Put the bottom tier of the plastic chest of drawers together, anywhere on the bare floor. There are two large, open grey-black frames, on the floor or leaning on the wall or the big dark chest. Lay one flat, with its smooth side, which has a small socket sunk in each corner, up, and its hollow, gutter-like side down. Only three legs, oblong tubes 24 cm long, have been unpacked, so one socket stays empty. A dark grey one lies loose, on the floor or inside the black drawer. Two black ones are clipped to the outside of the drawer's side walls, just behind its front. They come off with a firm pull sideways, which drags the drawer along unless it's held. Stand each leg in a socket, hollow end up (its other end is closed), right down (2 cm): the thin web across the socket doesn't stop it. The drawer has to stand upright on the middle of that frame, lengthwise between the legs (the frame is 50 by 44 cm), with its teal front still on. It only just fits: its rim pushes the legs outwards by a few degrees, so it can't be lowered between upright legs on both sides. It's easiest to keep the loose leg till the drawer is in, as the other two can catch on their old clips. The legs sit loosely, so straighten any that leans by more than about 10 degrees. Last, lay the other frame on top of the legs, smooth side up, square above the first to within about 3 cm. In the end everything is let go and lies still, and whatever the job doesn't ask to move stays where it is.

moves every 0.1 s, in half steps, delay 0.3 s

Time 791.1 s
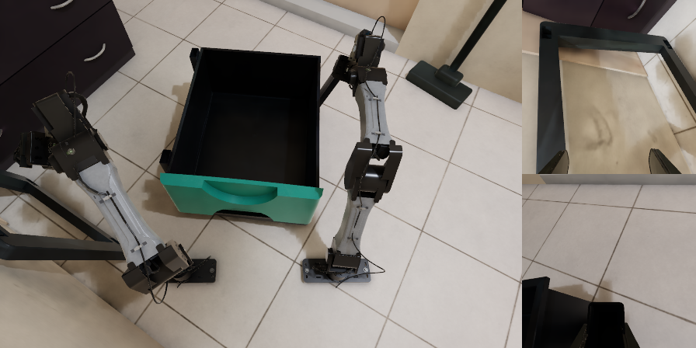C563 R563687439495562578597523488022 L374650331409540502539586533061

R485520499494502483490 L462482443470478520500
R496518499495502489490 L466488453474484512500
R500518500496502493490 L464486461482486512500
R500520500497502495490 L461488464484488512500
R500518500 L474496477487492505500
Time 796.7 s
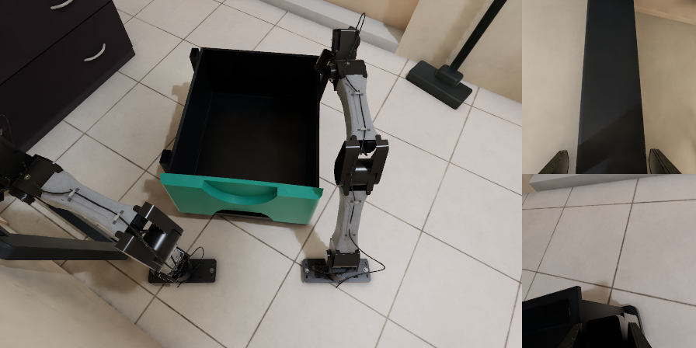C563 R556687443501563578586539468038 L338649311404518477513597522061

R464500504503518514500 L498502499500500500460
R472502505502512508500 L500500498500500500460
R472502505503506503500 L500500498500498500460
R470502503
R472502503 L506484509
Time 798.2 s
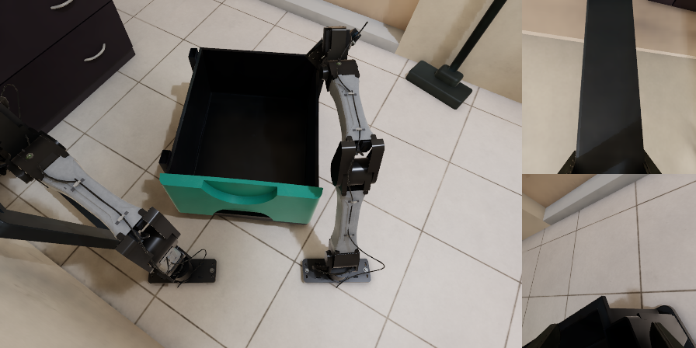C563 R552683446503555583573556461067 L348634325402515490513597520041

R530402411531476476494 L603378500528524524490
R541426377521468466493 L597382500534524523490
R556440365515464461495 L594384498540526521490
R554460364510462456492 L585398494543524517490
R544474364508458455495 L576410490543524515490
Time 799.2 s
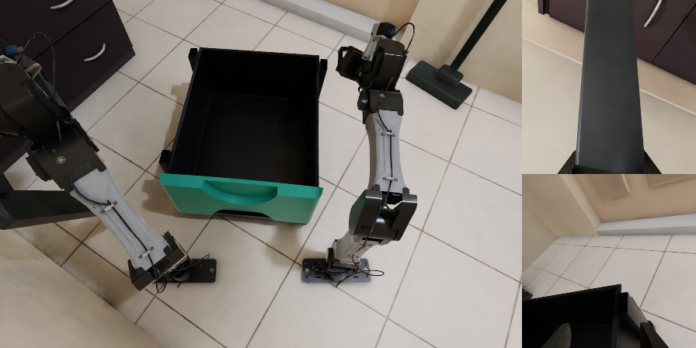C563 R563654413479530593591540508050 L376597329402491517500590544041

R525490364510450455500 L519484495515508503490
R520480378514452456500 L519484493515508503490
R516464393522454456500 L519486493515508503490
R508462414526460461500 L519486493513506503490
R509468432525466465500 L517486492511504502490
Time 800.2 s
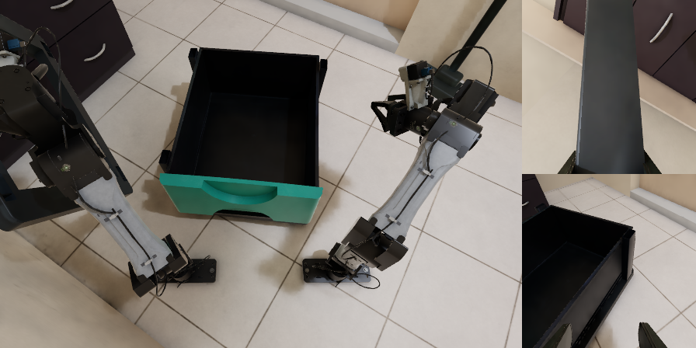C563 R574650371454542579588508547050 L380594328403488521501585552041

R504502493503498495500
R504504493
R507504494
R505502495
R503502497
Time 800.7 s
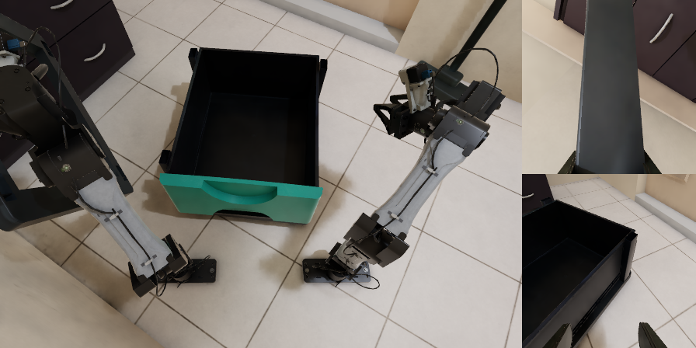C563 R574649370453541578586500551050 L380594328403488521501585552041

hold
hold
hold
L496496507506504501490
L495490514515510501490
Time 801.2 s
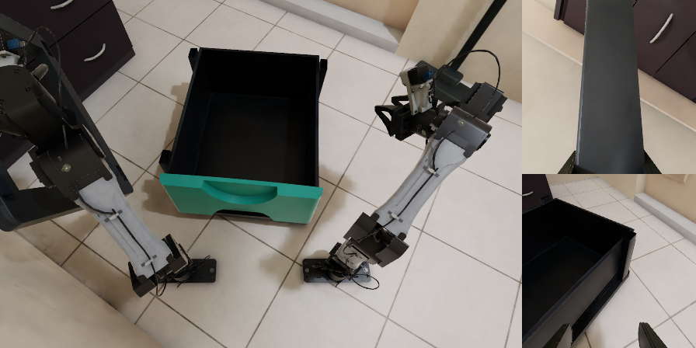C563 R575649370454541579586500551050 L380594328403488521501585552041

L492482527525518500490
L489474533533524500490
L488470538541528499490
L489466542547532497490
L492462543549536497490
L492462543550540496490
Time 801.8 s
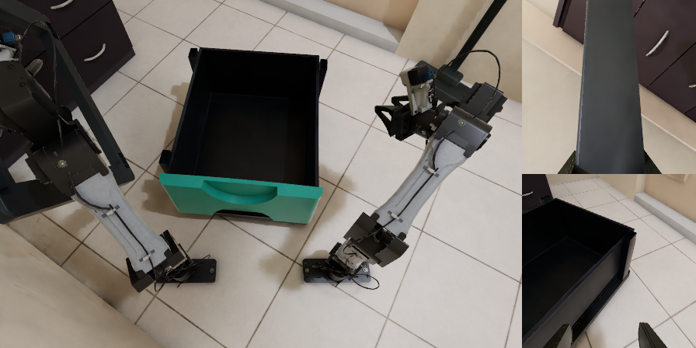C563 R575649370454541578586500551050 L378592333405486529507579561041

L493462541550540494490
L495464540550542492490
L498468542547544491490
L498472542545546489490
L500480545539548484490
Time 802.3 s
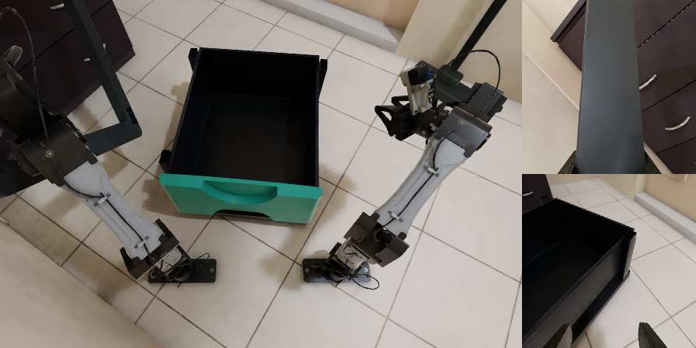C563 R575649370454541578586500551050 L376585341413479544524560576041

L501486547537548481490
L502500553531548474490
L500512553526548471490
L503530557516546465490
L504548559509544461490
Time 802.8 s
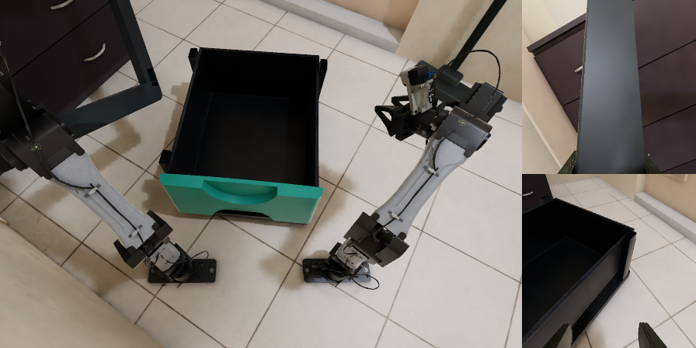C563 R575649370454541578586500551050 L375582351427474563553538576041

L508568562498540457490
L512582561492536457490
L523592560484532459490
L529596563480530460490
L539604569478530460490
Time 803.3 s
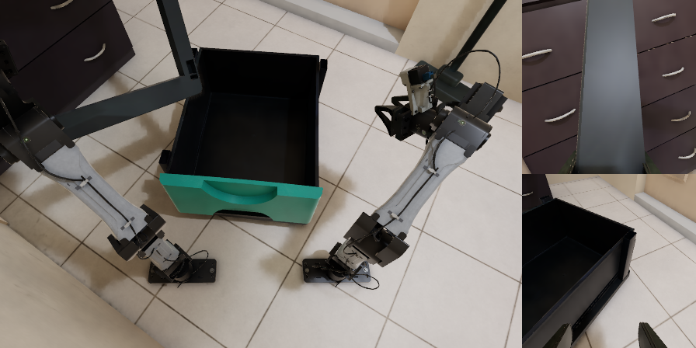C563 R575649370454541578586500551050 L377592361440489579576525560041

L542604572479530462490
L550604570479530464490
L556604571477528464490
L566598569478528466490
L571590567480526470490
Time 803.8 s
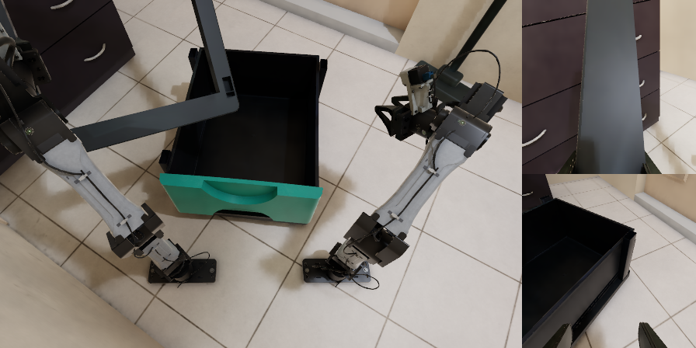C563 R575649370454541578586500551050 L387611374458515590591514540041

L571592567480526470490
L573596565479524470490
L575596558477522473490
L577596556476520475490
L578600549472518478490
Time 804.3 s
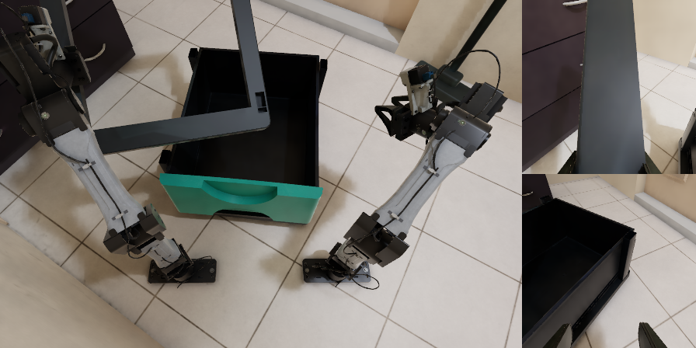C563 R575649370454541578586500551050 L401623385477529593597506522041

L577602547470518478490
L576608544467518481490
L578610541465518484490
L581610536466518486490
L584608532466518487490
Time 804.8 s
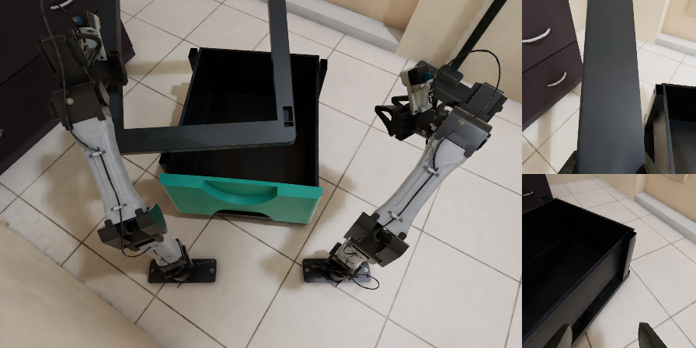C563 R575649370454541578586500551050 L419638395495544590600500506041

L584608523464518488490
L584608517465518490490
L570602510469516491490
L559596505473512492490
L535584500482506492490
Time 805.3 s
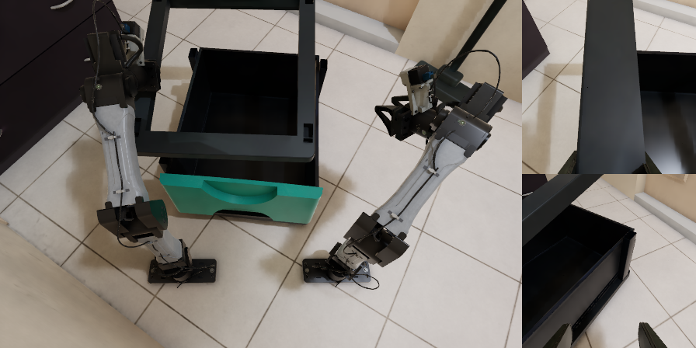C563 R575649370454541578586500551050 L436655401508561579600496492041

L520572499488504493490
L511546495492502494490
L512520489496502493490
L514502489500502492490
L516500488500504492490
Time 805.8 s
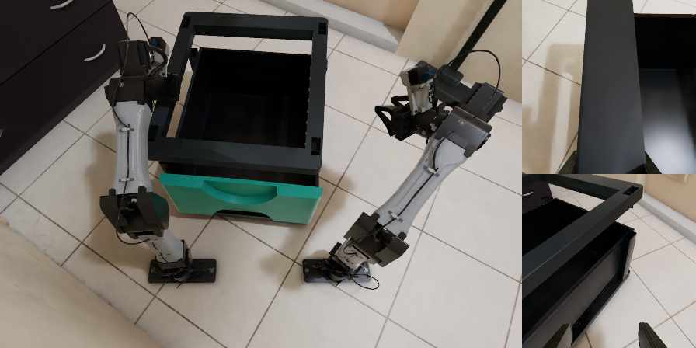C563 R575649370454541578586500551050 L441670403511570571599495489041

L515502486500504492490
L515502486500504492490
L516500488501504494490
L513496493501504494490
L510496498
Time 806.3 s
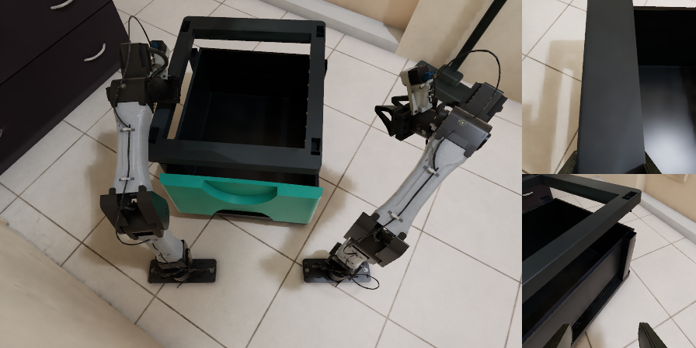C563 R575649370454541578586500551050 L441671402511570571599494490041

L506500499
L504500499
hold
hold
hold
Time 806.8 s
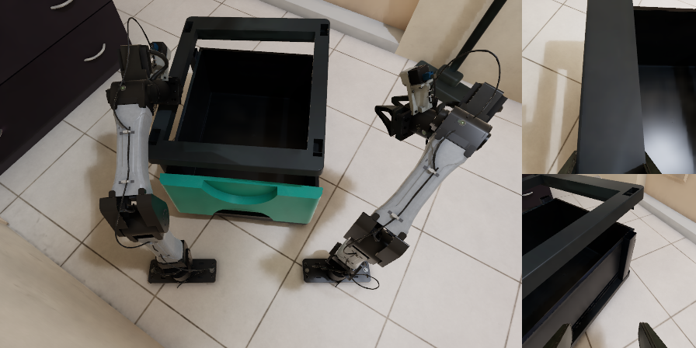C563 R575649370454541578586500551050 L443670401515569571599491488041

hold
L498508499499500504490
L497516497497500507490
L497524495498500509490
L493524497499500513490
L491524496497498515490
L491524496497498515490
L489524496499500513490
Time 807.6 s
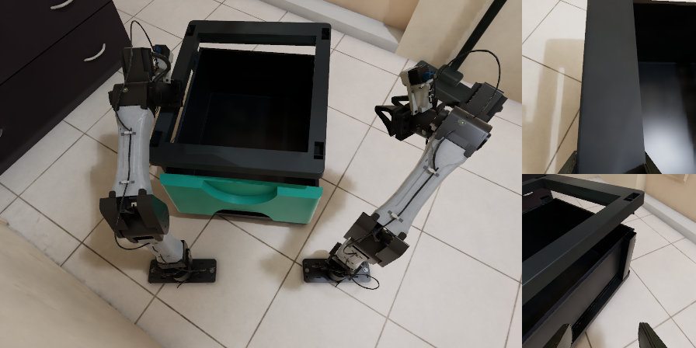C563 R575649370454541578586500551050 L444674400514570570599492487041

L487522499501500512490
L489514498500500510490
L490512500500500508490
L492514500502500508490
L492514502501500506490
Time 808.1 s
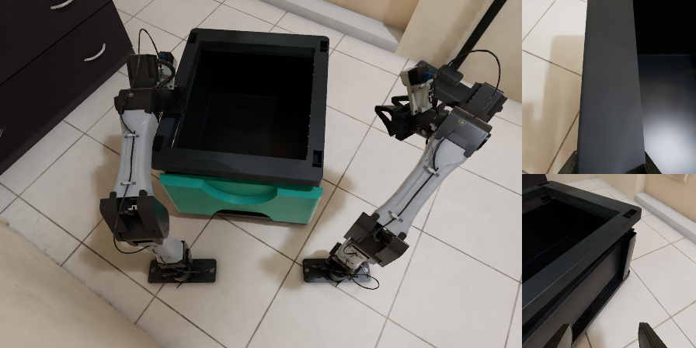C563 R575649370454541578586500551050 L444678400511572569599496487041

L492516500499500506490
L492516502499500506490
L492520502499500506490
L492522502497500507490
L492526502495500505490
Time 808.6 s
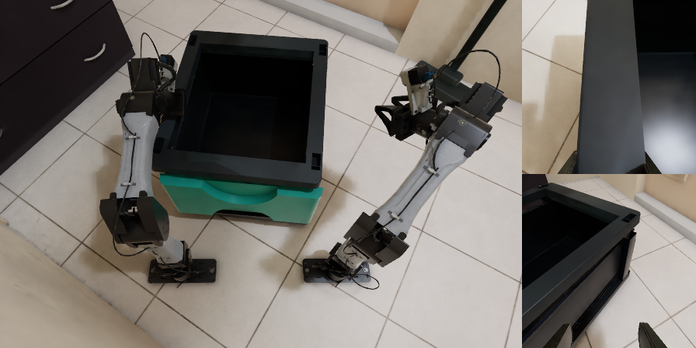C563 R575649370454541578586500551050 L444679400511571570599497487041

L493526504493500506490
L493526504495500505490
L493524504495500505490
L493524504495500505490
L495522503495500505490
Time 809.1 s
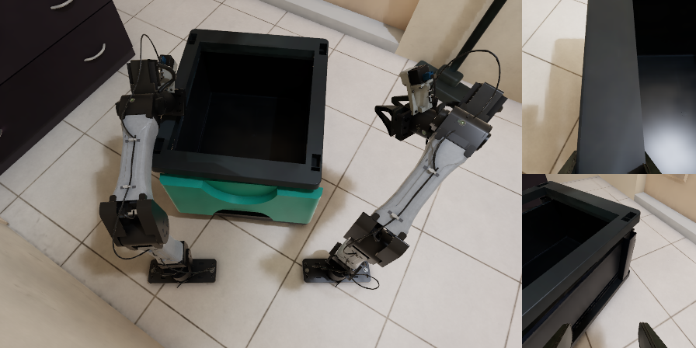C563 R575649370454541578586500551050 L444679399511570571599498487041

L495518503495500503490
L497516503
L497516503
L497516503
L499514502
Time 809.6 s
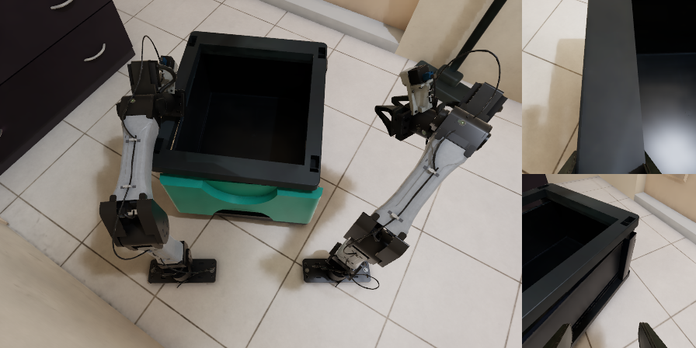C563 R575649370454541578586500551050 L443680399510570571599500487041

L499514502
L499514502
L499514502496498501522
L499514502496498501522
L498514500496498501519
hold
L495498497
L495498497
L494484483
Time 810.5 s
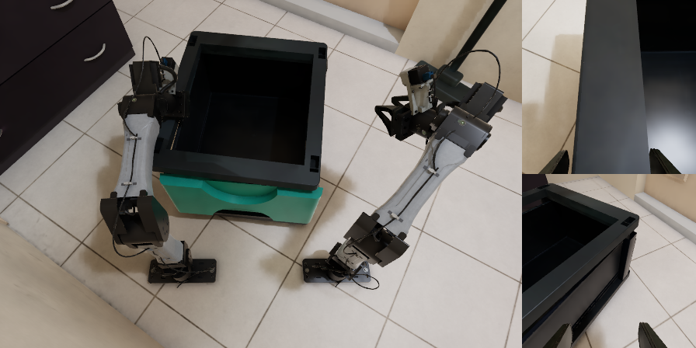C563 R575649370454541578586500551050 L443682400510571569599498488061

L493470469
L492456457
L489440453505500503500
L489424453513500503500
L489408453521500503500
L489404443527500502500
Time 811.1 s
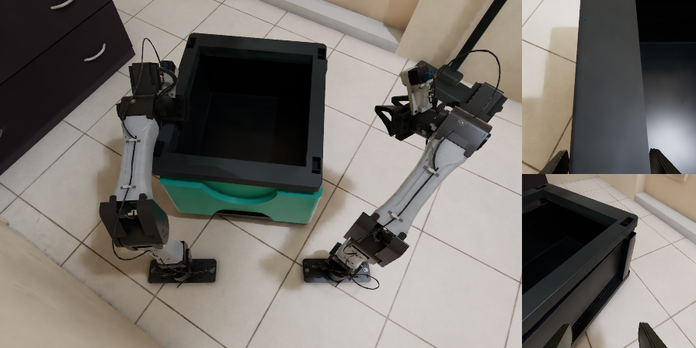C563 R575649370454541578586500551050 L444683394511576564599497488061

L488406439527500502500
L490418432525502500500
L492436432520502499500
L495460452513502501500
L496474474508502500500
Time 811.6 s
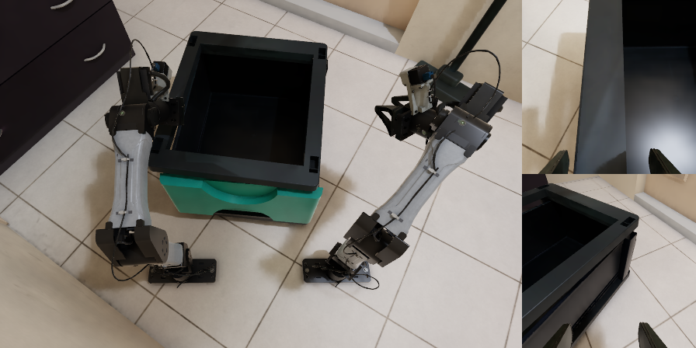C563 R575649370454541578586500551050 L443669384510568573599498488061

L495486489
L496490491
L494490491
L494488491
L496488491
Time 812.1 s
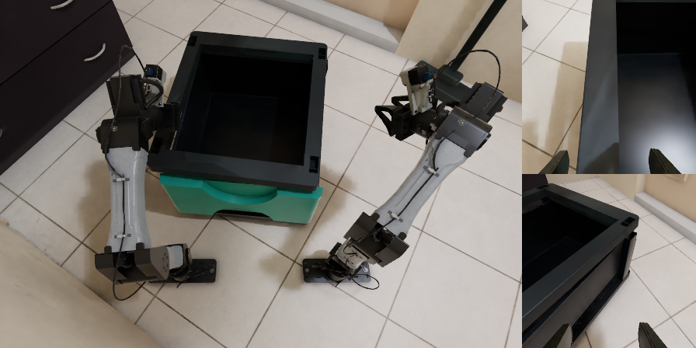C563 R575649370454541578586500551050 L443666379511565575599498487061

L498488492
L499490494
L500494498
hold
hold
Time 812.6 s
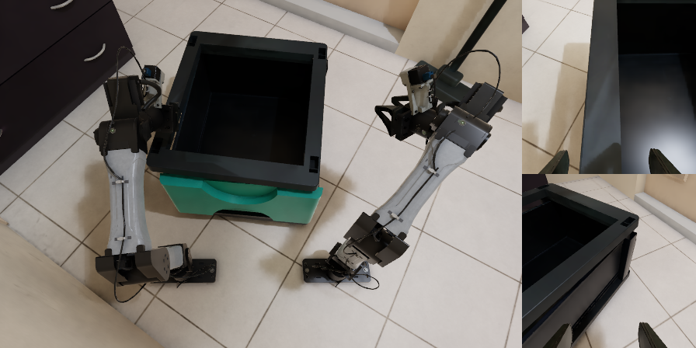C563 R575649370454541578586500551050 L442665378511564576599499487061

hold
hold
hold
hold
hold
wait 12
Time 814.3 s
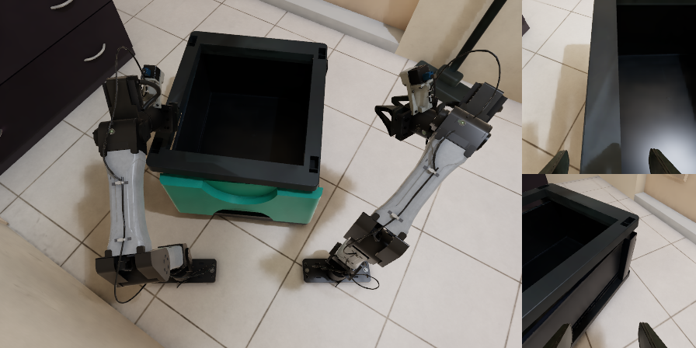C563 R575649370454541578586500551050 L442664378511564576599499487061

hold
hold
hold
hold
hold
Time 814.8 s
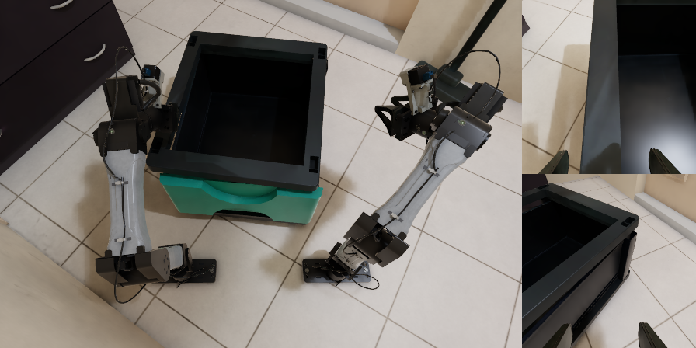C563 R575649370454541578586500551050 L442664378511564576599499487061

done
